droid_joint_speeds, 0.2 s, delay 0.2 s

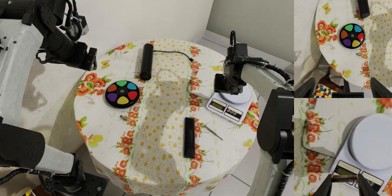R joints 12 118 96 -43 3 5, 485 -172 97, 42 5 -91, 11 -99 0, 42. L joints 12 77 97 -84 5 10, 273 311 304, 45 0 -89, 0 -100 0, 94. Camera -113 -15 712, 60 17 -78, 27 -96 0

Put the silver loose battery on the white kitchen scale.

[-0.18, 0.41, 0.67, -0.26, -0.08, -0.14, 0.67, 0.00, 0.00, 0.00, 0.00, 0.00, 0.00, 0.00]
